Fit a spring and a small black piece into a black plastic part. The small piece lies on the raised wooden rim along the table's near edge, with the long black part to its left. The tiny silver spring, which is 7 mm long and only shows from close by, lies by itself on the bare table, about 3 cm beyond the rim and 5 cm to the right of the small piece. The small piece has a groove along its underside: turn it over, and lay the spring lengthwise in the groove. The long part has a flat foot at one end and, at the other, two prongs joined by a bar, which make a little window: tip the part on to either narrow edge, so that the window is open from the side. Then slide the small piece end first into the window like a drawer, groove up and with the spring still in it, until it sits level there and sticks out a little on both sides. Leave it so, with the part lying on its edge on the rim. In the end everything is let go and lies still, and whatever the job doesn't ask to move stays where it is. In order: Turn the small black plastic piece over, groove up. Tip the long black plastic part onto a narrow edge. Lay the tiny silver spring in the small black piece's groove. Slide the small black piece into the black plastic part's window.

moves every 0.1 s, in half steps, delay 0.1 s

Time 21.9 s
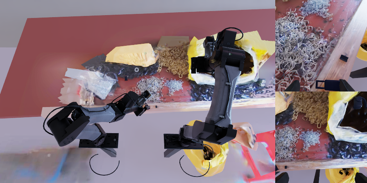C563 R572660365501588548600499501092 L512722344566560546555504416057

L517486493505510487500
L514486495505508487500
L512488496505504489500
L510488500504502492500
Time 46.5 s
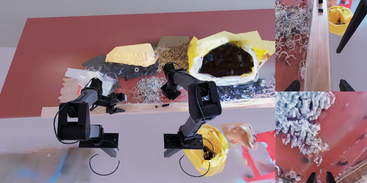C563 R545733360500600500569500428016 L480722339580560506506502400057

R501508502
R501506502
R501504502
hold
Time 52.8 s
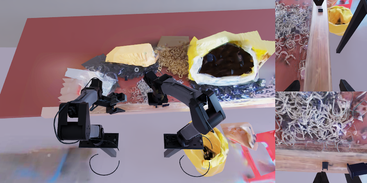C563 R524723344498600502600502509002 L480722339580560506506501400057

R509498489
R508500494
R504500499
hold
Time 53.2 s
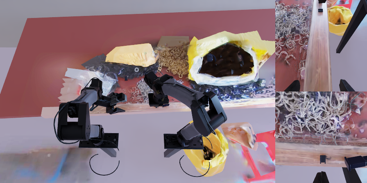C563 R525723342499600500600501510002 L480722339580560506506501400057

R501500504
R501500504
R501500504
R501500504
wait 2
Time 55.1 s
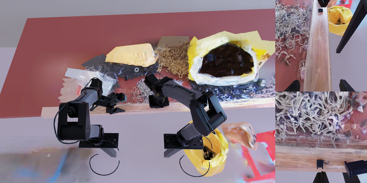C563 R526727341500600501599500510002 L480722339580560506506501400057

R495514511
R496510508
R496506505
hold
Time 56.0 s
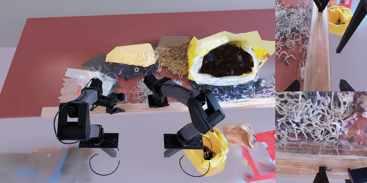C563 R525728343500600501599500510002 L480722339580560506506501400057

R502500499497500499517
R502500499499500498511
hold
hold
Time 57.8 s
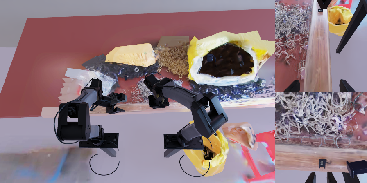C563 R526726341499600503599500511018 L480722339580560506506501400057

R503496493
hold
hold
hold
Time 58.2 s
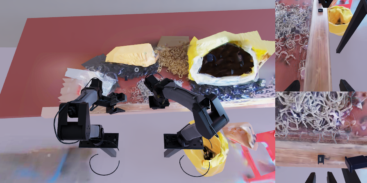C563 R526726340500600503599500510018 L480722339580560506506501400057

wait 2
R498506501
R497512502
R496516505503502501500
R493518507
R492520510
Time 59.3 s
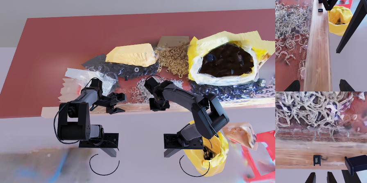C563 R527728338501600503600499510018 L480722339580560506506501400057

R490510514
R490510514
R490510514
R494508512
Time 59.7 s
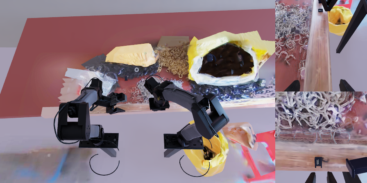C563 R526729339500600504600499510018 L480722339580560506506501400057

R496506508
R498502504
hold
hold
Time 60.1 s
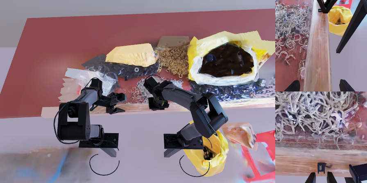C563 R526730340500600505600500510018 L480722339580560506506501400057

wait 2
R502500499500500500495
R502500499500500500495
R502500499500500500494
R500500500500500500495
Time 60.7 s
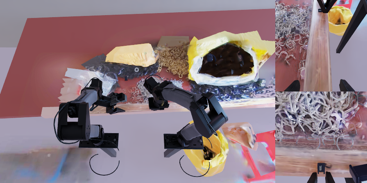C563 R526730340500600504600500510011 L480722339580560506506501400057

R500500500500500500495
R500500500500500500495
R500500500500500500495
R500500500500500500495
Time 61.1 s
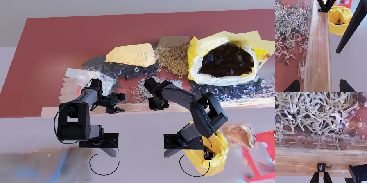C563 R526730340500600504600500510008 L480722339580560506506501400057

R500500500500500500495
R500500500500500500507
hold
hold
hold
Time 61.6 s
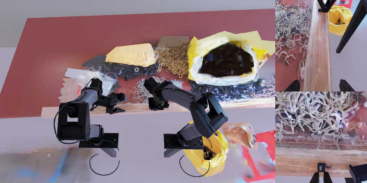C563 R526729340499600505600500510008 L480722339580560506506501400057

R500492500
R500486500
R508480494501498502500
R515472487501494502500
R526474477503490505500
R537480465502488506500
R545490459501486504500
R543492460499484506500
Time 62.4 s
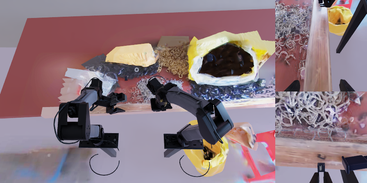C563 R530727337497600508599502513008 L480722339580560506506501400057

R542492469499482506500
R541492474498480508500
R540494484498480508500
R540494487498478511500
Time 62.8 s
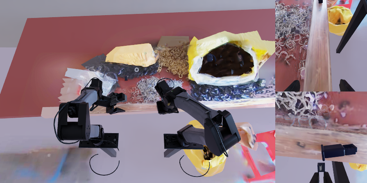C563 R538727335496599511598502518008 L480722339580560506506501400057

R523494487497480509500
R515494487497480509500
R513496486497480509500
R511496488497484509500
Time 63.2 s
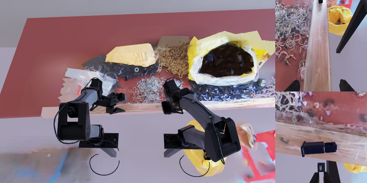C563 R544727336494599511597504523008 L480722339580560506506501400057

R509498489498486511500
R503498491498486511500
R500498490498488511500
R493498493500490510500
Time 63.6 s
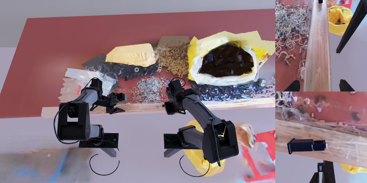C563 R546728335493599510596504527008 L480722339580560506506501400057

R489500495500492510500
R489500498500494510500
R488500504501494509500
R487500506501496509500
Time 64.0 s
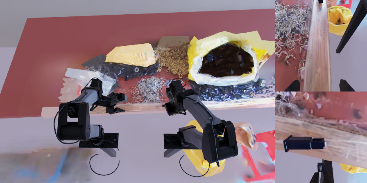C563 R547728335492599509596505528008 L480722339580560506506501400057

R487500506501496509500
R487500506501496509500
R487500509501498509500
R487500509501498509500
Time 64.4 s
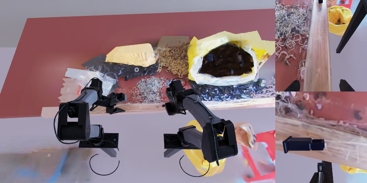C563 R547729335493599509596505529008 L480722339580560506506501400057

R487498506501498509500
R487496506501498509500
R487496506501498509500
R487496506501498509500
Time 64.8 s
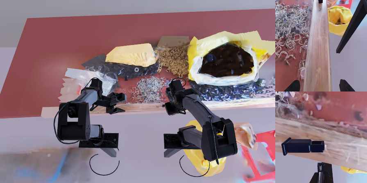C563 R547729335492599508596505529008 L480722339580560506506501400057

R489496505501498509500
R491496504502498506500
R493496505
R497496502
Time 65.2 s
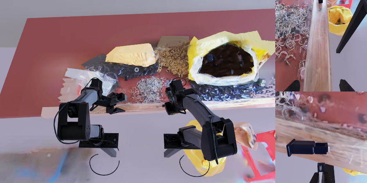C563 R545729335489599508595508529008 L480722339580560506506501400057

R498496504
R499496503
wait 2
R499496503
R499496503
R499498503
hold
R499498503
R501498504
R500498507
R498498508
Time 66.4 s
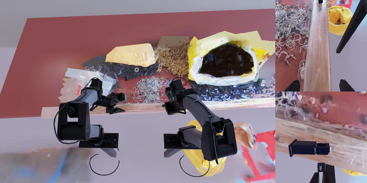C563 R545729336488599509595508530008 L480722339580560506506501400057

R498500508
R499502506
R501502504
hold
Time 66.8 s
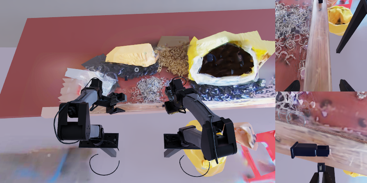C563 R545729336488599509595508530008 L480722339580560506506501400057

hold
hold
hold
hold
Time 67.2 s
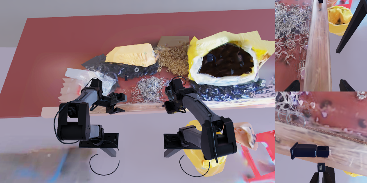C563 R545729337488599509595509530008 L480722339580560506506501400057

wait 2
R501500502
R499500503
R499500506
R499500506
R501500504
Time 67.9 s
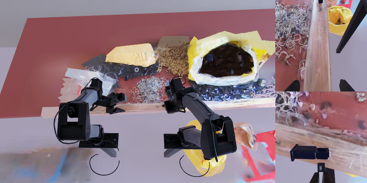C563 R545729337488599509595509530008 L480722339580560506506501400057

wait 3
R499502503
R499502503
R499500506
R497500507
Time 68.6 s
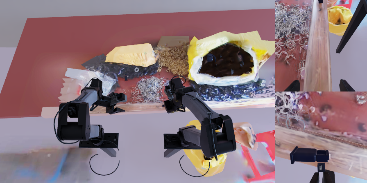C563 R545729338488599509595509530008 L480722339580560506506501400057

R499500506
hold
hold
hold
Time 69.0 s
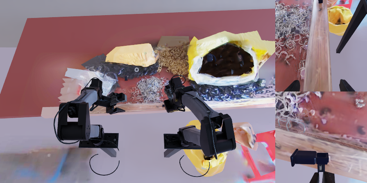C563 R544729339488599509595509530008 L480722339580560506506501400057

R499500503
hold
R499500506
R497500507
R499500506
hold
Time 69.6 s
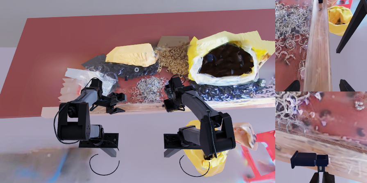C563 R544729339488599509595509530008 L480722339580560506506501400057

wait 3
R498500501
R498500504
R498500504
R497500507
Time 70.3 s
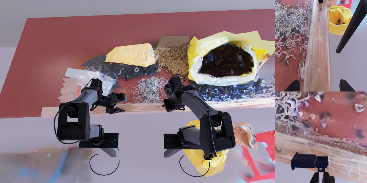C563 R544729340488599509595509530008 L480722339580560506506501400057

R498500504
hold
hold
hold
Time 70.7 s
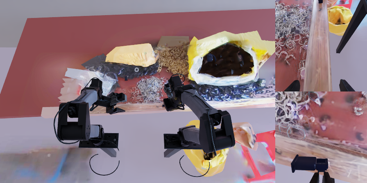C563 R544729341488599509595509530008 L480722339580560506506501400057

hold
R498500501
R498500504
R498500504
R497500507
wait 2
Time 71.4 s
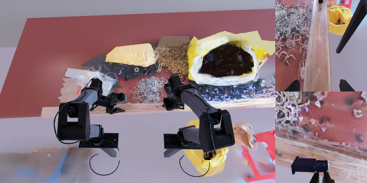C563 R544729341488599509595509530008 L480722339580560506506501400057

hold
hold
hold
R499500498500500500514
R499500498500500500508
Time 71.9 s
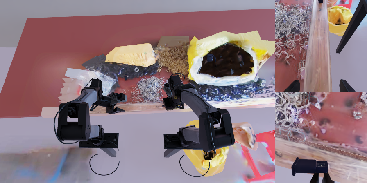C563 R544729342488599509595509530016 L480722339580560506506501400057

hold
hold
hold
hold
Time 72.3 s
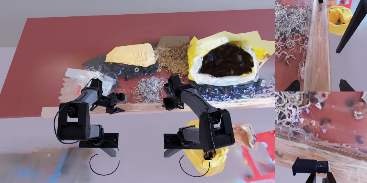C563 R543729342488599509595509530017 L480722339580560506506501400057

hold
R502500496
R503500491
R504500488
R506502484
R506504484
R506508481
R506510481
R506510481
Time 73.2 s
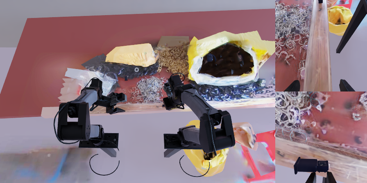C563 R543728342488599510595509530017 L480722339580560506506501400057

R506510481
R506510481
R505508487
R504504492
R502502496
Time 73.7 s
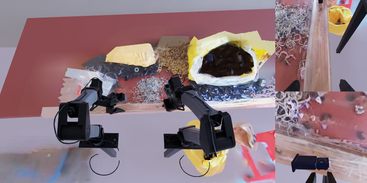C563 R544729340488599509595509530017 L480722339580560506506501400057

R502502496
hold
hold
R500500500500500500495
R500500500500500500495
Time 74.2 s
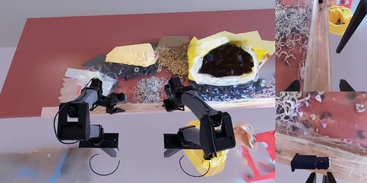C563 R544729340488599509595509530015 L480722339580560506506501400057

R500500500500500500495
R500500500500500500495
R500500500500500500495
R500500500500500500495
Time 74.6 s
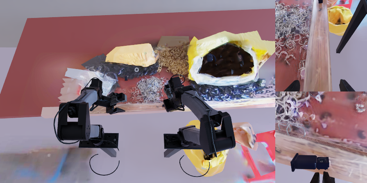C563 R544729340488599509595509530002 L480722339580560506506501400057

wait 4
R499500503
R498500504
R497500507
R497500507
R498500508
R498500511
R498500511
R498500511
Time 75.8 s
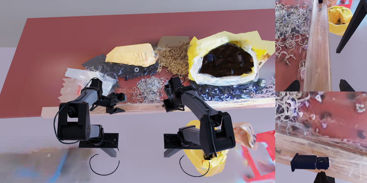C563 R544730340488599509595509530000 L480722339580560506506501400057

R498498511
R496498512
R496496512
R496496512
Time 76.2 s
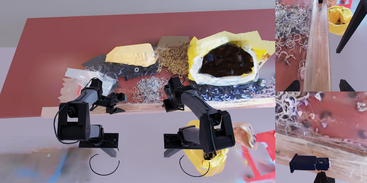C563 R544730340489599508595509530000 L480722339580560506506501400057

R497496509
R497496507
R499496506
hold
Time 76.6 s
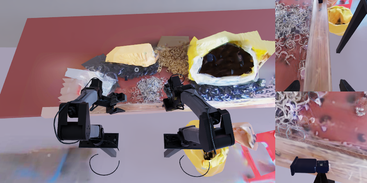C563 R544730341488599509595509530000 L480722339580560506506501400057

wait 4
R501500494
R503498491
R505492489500500500524
R505488487503500501524
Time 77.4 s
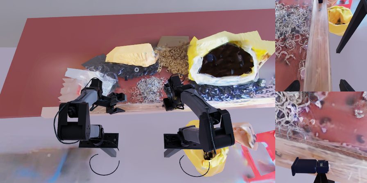C563 R544729341488599509595509530008 L480722339580560506506501400057

R504478488513500501516
R504470488523500501500
R505470482530502501500
R509478474532504497500
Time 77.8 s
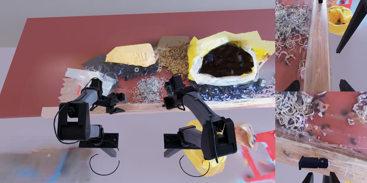C563 R543722343485595526595506531024 L480722339580560506506501400057

R509484474532504497500
R511484480535506498500
R513496486522508497500
R512508489509508496500
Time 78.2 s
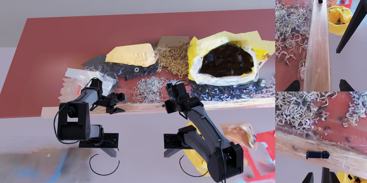C563 R543717340484589542595502532024 L480722339580560506506501400057

R511516495499506496500
R510520493498504497500
R507520493
R507518493
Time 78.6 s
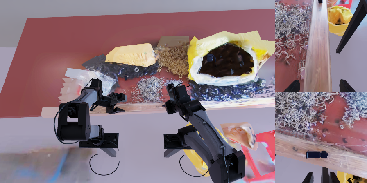C563 R544718340485589543595501531024 L480722339580560506506501400057

R507512495
R503504501
hold
hold
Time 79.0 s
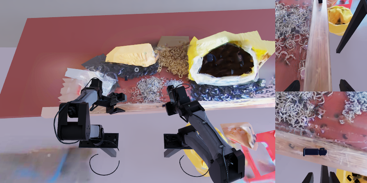C563 R544720339487590542595500530024 L480722339580560506506501400057

hold
hold
hold
hold
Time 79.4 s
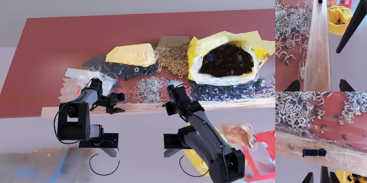C563 R544720340486589543596500530024 L480722339580560506506501400057

hold
hold
hold
hold
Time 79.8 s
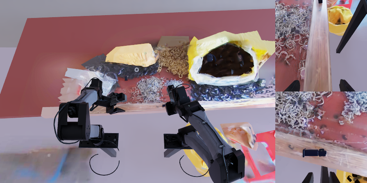C563 R544720340486589543596500530024 L480722339580560506506501400057

hold
hold
hold
hold
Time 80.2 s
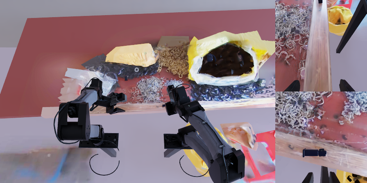C563 R544720340486589543596500530024 L480722339580560506506501400057

hold
hold
hold
hold
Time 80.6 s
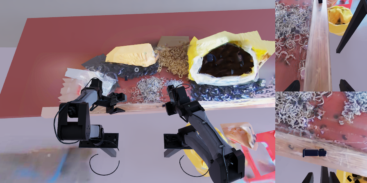C563 R544720340486589543596500530024 L480722339580560506506501400057

done
